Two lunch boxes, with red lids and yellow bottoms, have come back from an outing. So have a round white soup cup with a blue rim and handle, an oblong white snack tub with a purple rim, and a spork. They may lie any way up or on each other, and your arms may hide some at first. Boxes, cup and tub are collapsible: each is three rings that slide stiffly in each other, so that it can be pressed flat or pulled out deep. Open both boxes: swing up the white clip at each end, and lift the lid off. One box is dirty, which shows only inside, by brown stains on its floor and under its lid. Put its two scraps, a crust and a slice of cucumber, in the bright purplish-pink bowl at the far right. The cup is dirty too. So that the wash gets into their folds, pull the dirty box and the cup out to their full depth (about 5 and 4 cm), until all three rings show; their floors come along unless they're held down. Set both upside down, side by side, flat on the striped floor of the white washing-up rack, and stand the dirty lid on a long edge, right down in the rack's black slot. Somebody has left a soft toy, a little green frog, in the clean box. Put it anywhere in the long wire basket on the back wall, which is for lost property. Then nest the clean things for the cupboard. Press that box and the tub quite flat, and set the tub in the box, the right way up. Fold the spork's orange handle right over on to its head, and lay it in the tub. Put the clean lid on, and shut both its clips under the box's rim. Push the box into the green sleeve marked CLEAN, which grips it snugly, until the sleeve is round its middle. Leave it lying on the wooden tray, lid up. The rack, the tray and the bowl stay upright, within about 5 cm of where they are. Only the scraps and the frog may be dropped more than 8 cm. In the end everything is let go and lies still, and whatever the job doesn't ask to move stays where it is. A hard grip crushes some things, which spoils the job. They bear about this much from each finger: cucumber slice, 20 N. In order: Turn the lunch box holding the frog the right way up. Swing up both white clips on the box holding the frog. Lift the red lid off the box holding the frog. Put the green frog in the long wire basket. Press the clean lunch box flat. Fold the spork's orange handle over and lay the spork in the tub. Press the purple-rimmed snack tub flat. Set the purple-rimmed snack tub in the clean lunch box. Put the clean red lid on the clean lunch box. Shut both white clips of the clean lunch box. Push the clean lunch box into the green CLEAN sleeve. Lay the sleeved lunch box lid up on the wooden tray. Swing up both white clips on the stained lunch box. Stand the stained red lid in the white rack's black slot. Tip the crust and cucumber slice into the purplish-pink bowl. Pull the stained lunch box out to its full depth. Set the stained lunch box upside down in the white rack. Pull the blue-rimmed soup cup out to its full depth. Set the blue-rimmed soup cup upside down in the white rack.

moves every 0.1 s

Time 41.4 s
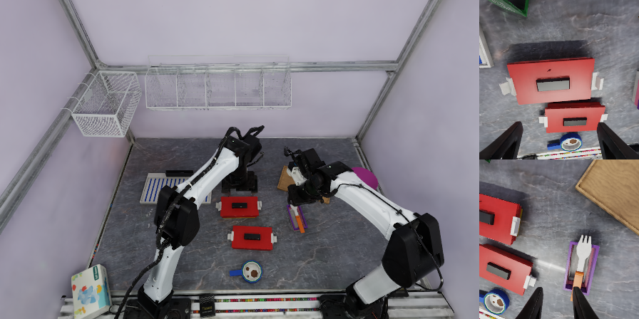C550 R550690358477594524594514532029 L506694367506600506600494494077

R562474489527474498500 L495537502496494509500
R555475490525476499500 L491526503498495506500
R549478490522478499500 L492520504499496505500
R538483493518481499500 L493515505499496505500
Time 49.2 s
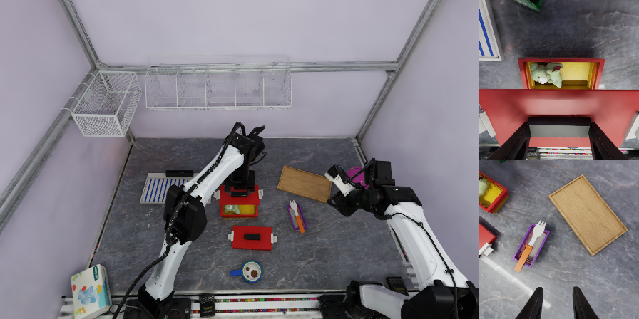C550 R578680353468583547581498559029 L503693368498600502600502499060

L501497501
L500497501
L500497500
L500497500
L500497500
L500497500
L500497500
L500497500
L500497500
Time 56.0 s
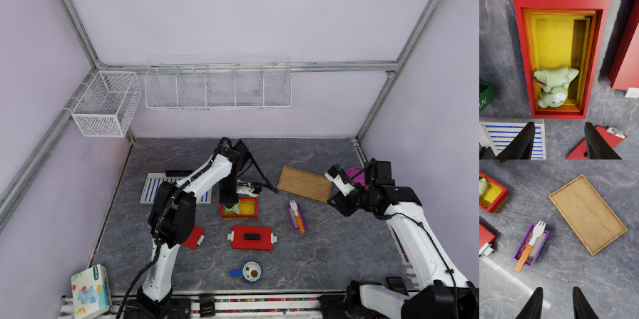C550 R578680353468583547581498558029 L493707366503600501501501400052

L505504501
L505501501
L504501501
L504501500
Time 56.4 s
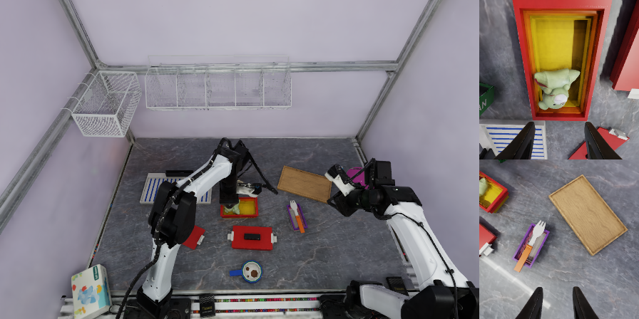C550 R578680353468583547581498558029 L494707367504600501500501400052

L503501500
L502500500
hold
hold
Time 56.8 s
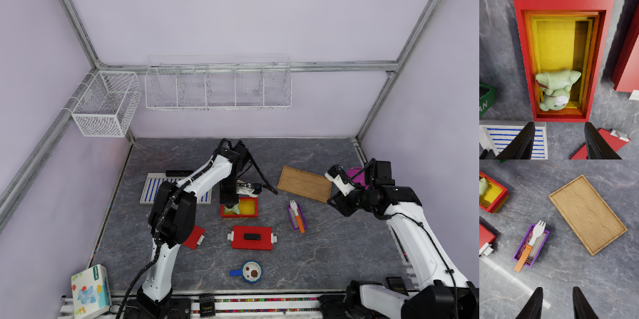C550 R578680353468583547581498558029 L494708367504600502500502400052

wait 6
L503509502501500499500
L505519504502501498500
L505518504
L504518504
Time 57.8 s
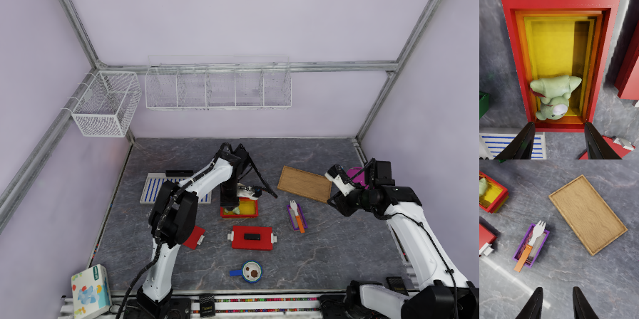C550 R578680353468583547581498558029 L495712367505600502499502400052

L504518504
L503516502
L502516502
L503515502500500500500
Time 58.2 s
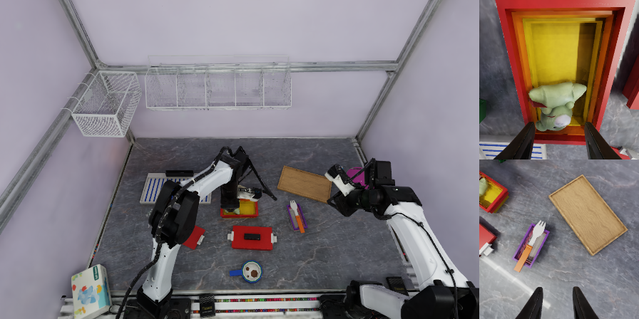C550 R578680353468583547581498558029 L495715367506600504499504400052

L501517500
L501514500
L500513500
L500512500
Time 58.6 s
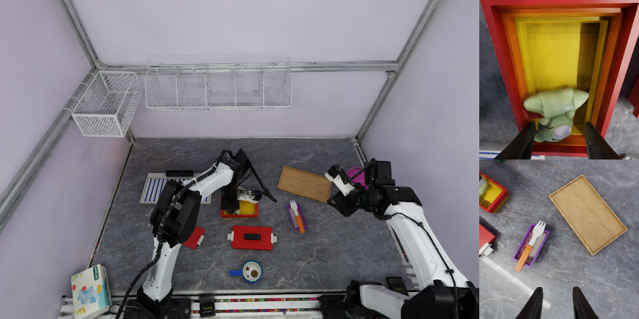C550 R578680353468583547581498558029 L495718367505600503498503400052

L500514499498500500500
L500514499
L500513500
L499510500
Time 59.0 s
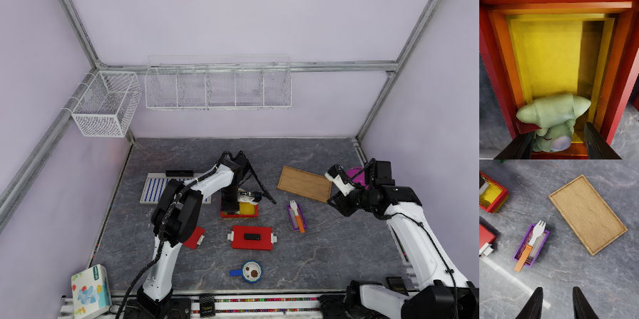C550 R578680353468583547581498558029 L495721367505600503498503400052

L499508499
L499507499
L499506499
L499506499
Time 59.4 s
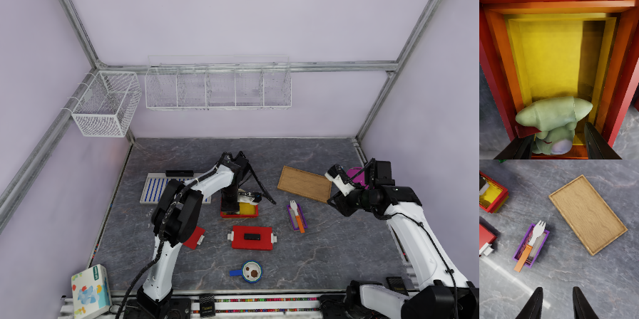C550 R578680353468583547581498558029 L495721367505600503498503400052

L499506499
L500505499
L500503499
hold
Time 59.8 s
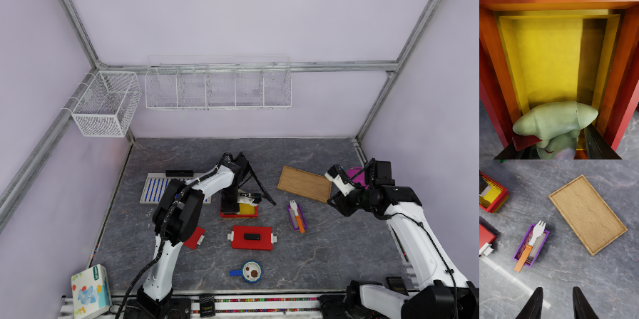C550 R578680353468583547581498558029 L495723366505600502498502400052

hold
hold
L501499500500500500495
L501499500500500500495
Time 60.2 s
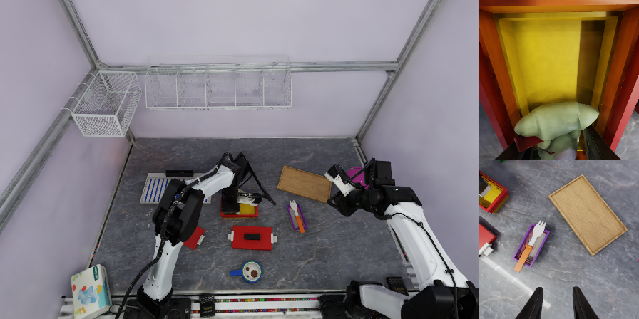C550 R578680353468583547581498558029 L495723366505600502498502400048

L500499500500500500492
L500499501500499500492
L500499500500499500492
L500499500500500500492
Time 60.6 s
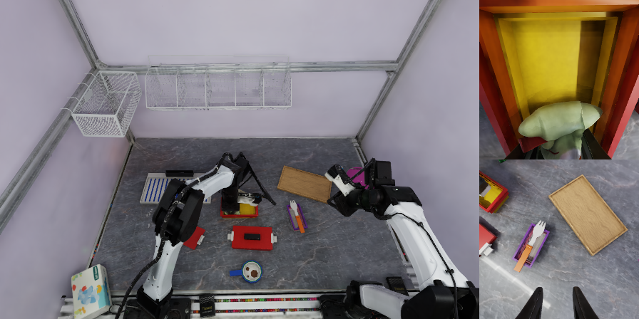C550 R578680353468583547581498558029 L495723366505600502498502400038

L500499500500500500492
L500500500500500500492
L500500500500500500492
L500499500500500500492
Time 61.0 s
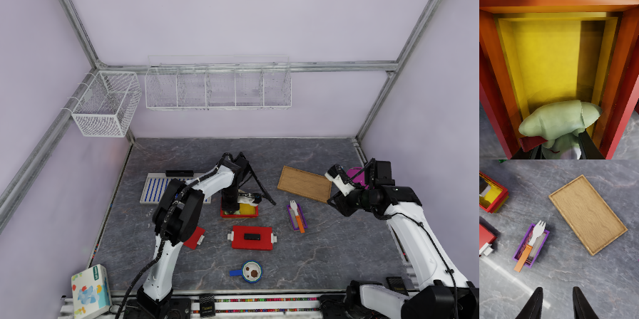C550 R578680353468583547581498558029 L495723366505600502498502400033

L500500500500500500495
L500500500500500500495
L500499500500500500506
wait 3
L498482497499499501500
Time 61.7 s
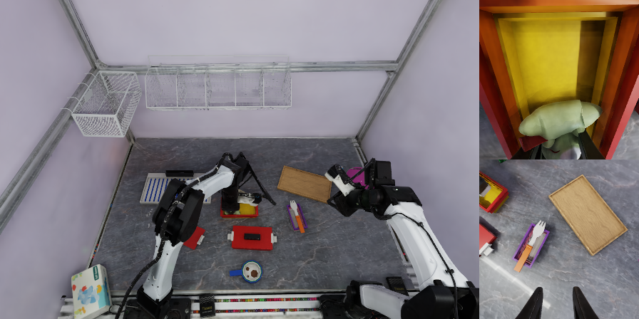C550 R578680353468583547581498558029 L495722366505600501498501400032

L496464493497499502500
L497447502502497497500
L497437510507494492500
L491429521516487484500
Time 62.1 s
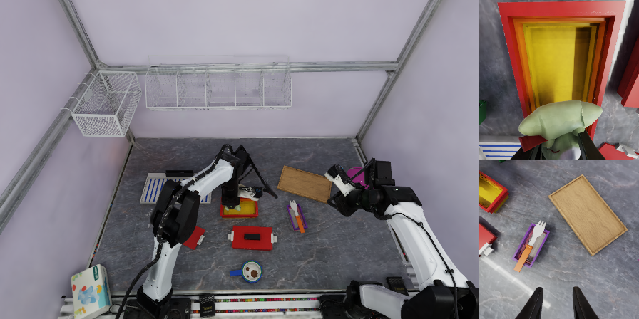C550 R578680353468583547581498558029 L496711367508600503499503400032

L484421534523480476500
L477418541527475472500
L476421543528474470500
L479425543528474469500
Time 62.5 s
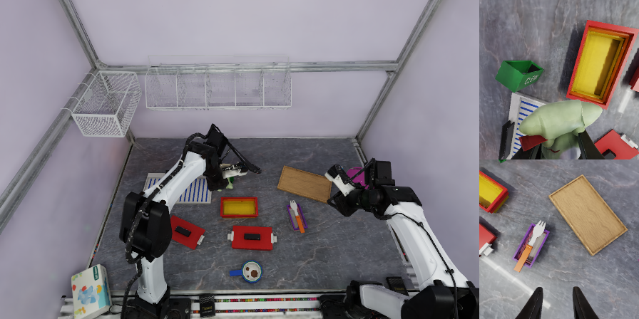C550 R578680353468583547581498558029 L487689378527592529526522406032

L482426544529475469500
L482423545530475468500
L481417546532475468506
L479412546533475467500
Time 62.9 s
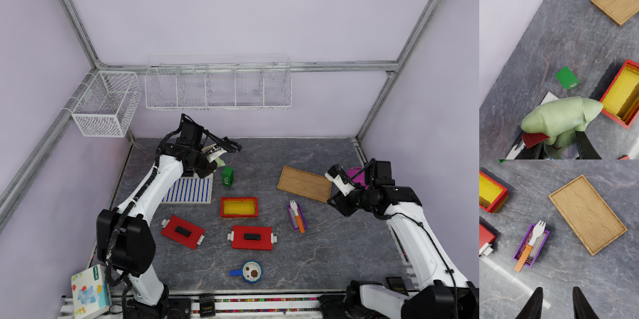C550 R578680353468583547581498558029 L480671390537574556556531423028

L477408545534474467500
L475406544534474467506
L473404542535474467500
L471402541536474467500
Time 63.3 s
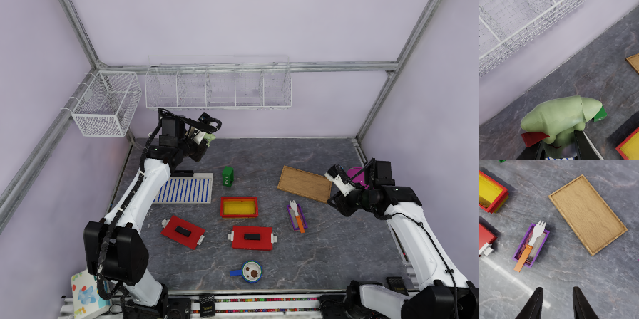C550 R578680353468583547581498558029 L473652403536547580581527448026

L467401538536473468506
L465400536536472468500
L463399534536471469500
L467412539532476473506
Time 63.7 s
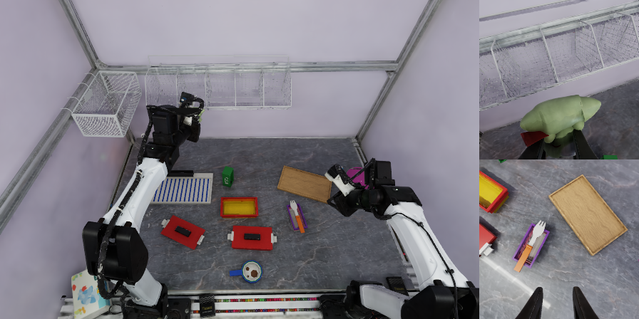C550 R578680353468583547581498558029 L466633414523519595596513474024

L471426545528480478500
L478452552520486485500
L484471556514491491500
L487479556511494495500
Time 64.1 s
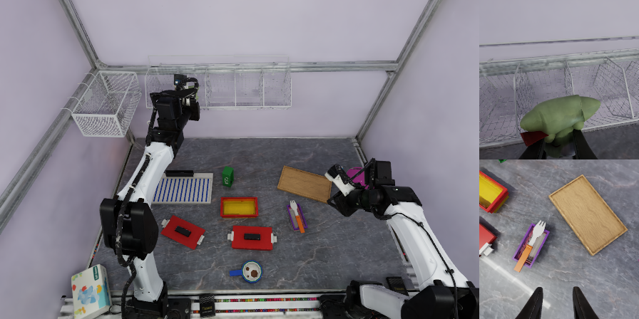C550 R578680353468583547581498558029 L462627433513507599599503486024

L488482554511495496500
L488482543510496497500
L489483533510497497500
L490485527510497498500
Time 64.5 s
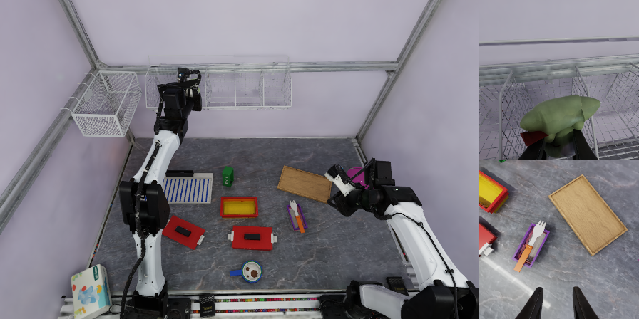C550 R578680353468583547581498558029 L461631448511506599599503488024

L490484526510497498500
L491481517509497498500
L491480508508497498500
L491476500508498498500
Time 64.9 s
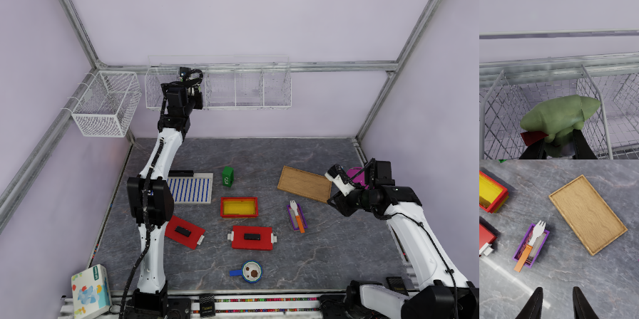C550 R578680353468583547581498558029 L461634454511506599599503489024

L491470498510498498500
L491469498510498498500
L491470498510498498500
L492471498510498498500
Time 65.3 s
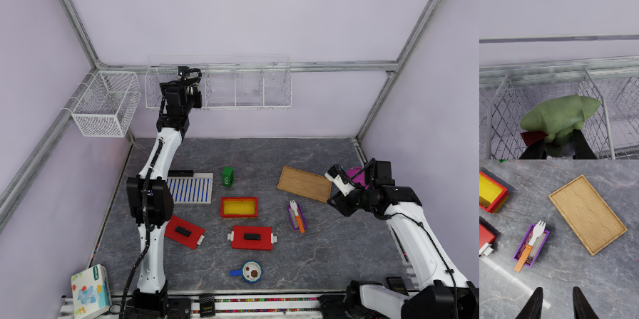C550 R578680353468583547581498558029 L460632454510504599599502490023

L494476498509498498500
L498480498507499499500
L500485497505499499500
L500490497
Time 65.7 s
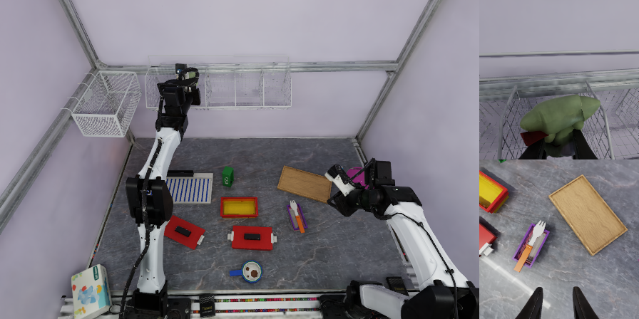C550 R578680353468583547581498558029 L459628454510498600600501490023

L500493497
L500496497
L501497497
L501498497
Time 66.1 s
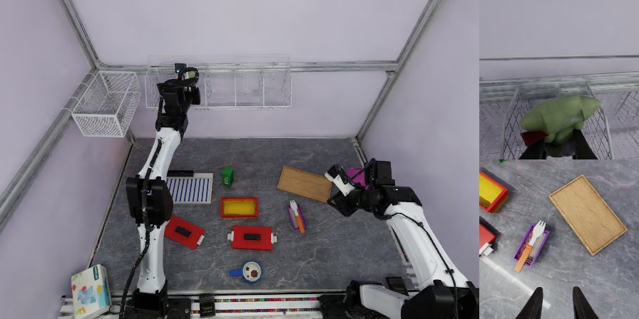C550 R578680353468583547581498558029 L459627454509497600600501491023

L501498497
L501499498
L501501499
L502504500
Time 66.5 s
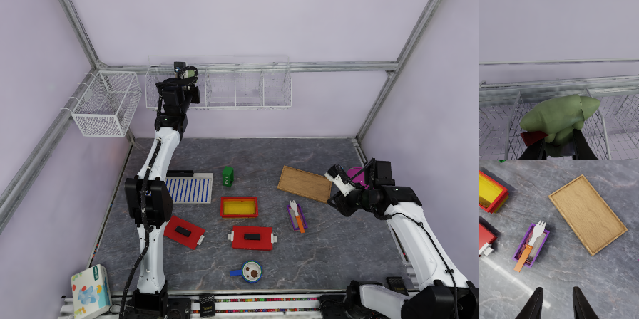C550 R578680353468583547581498558029 L459625454509496600600501491023

L502506501
L502505501
L501502501
L500502501
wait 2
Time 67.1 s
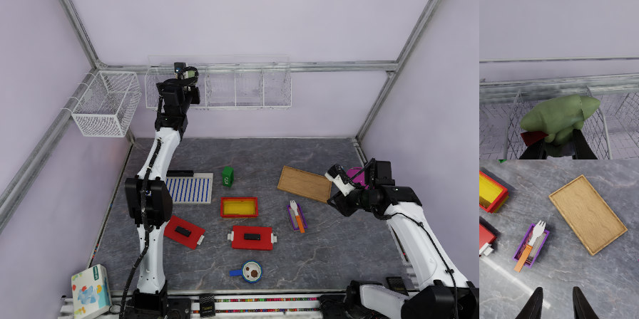C550 R578680353468583547581498558029 L459626454509496600600501491023

R478506505499492497540 L501502500499500501540
R456511510498484494540 L500502501499500501540
R437516513497477491540 L500501500499500500540
R436515516497477490526 L500501500499500500521
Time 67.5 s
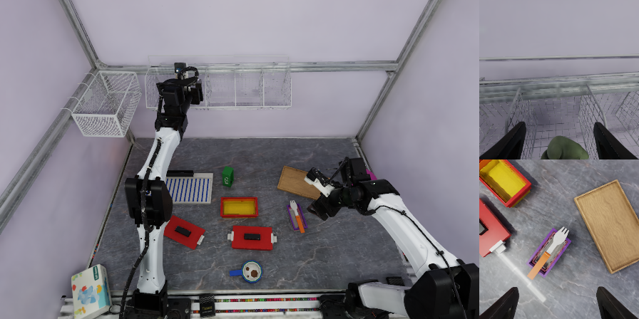C550 R563685353464587534567498575084 L459627454509497600600501491075

R438511518499478490517 L500500500500500500512
R439511517499477491500
R439513516498476490500 L500496500502500500500
R439514513497475490500 L500493500503500500500
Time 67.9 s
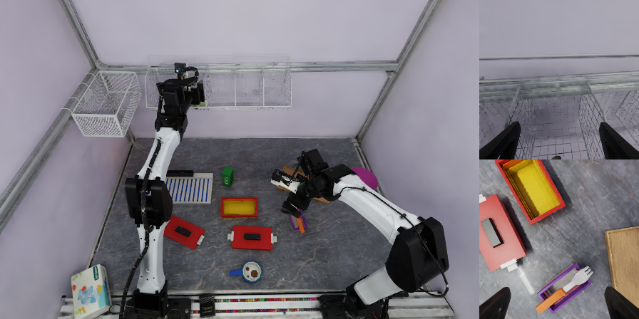C550 R541690358464591522544496590094 L459627454509498600600501491082

R439516510496475489500 L500490476504500500500
R441517506495474488500 L500487452504500500500
R446517504494475488500 L501487432503500500500
R451516503494476488500 L502473426506501500500
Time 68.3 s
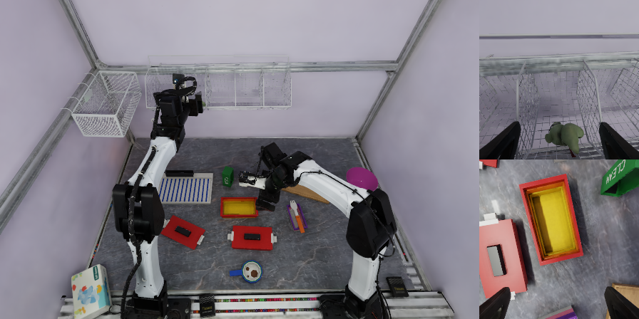C550 R518695363468594510518496598094 L458630439509503600600501491082

R458516503495479489500 L503486428501504502500
R463516503496482491500 L503512433493507504500
R478523498496488492500 L500541440483510507500
R490530495496493494500 L500560443476513509500
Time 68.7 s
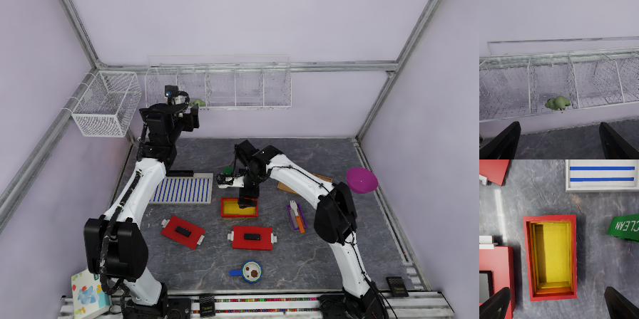C550 R504699367471595504501496600094 L458628416514507599599503486082

R502524492496497494500 L498568444473514511500
R505516494497499495500 L496571442471514511500
R505512496498499496500 L496570439471515511500
R505511496498499496500 L498569438471516510500
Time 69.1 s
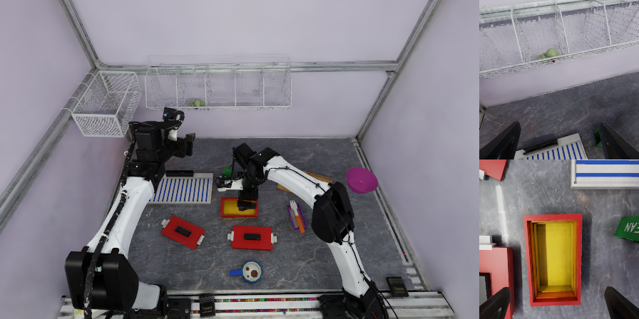C550 R504702366472596503500497600094 L456643397523532592596508474082

R504511495498499497500 L497570436471516510500
R504511495498499497500 L498570435470516510500
R504509496498499497500 L498570433470516509500
R502505498 L497569432470516509500
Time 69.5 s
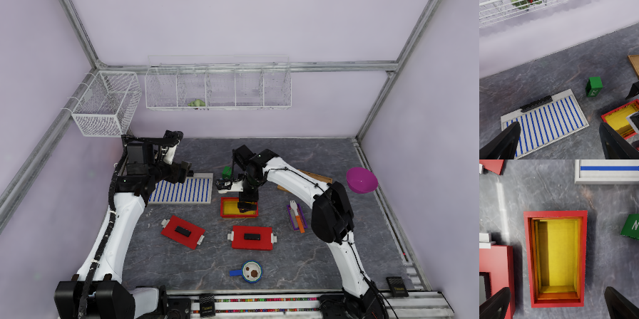C550 R505704365474597502499498600094 L454659378529555579591509460082

R502503499 L496567434471515508500
L496563436473515508500
L497557443476513507500
R501499498 L499551448478512505500
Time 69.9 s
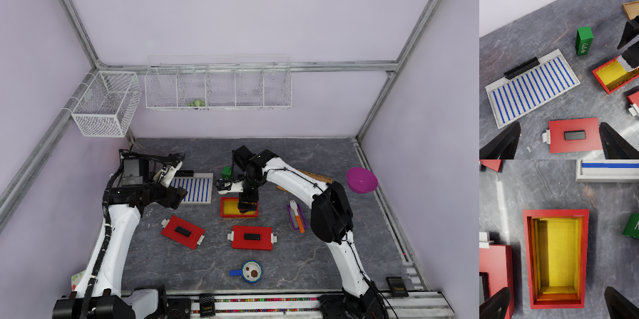C550 R505705365475597501499498600094 L451673361530572562586508449082

L501537464484509503500
L502526477488507500500
L503519486491504499500
L502516489493503498500
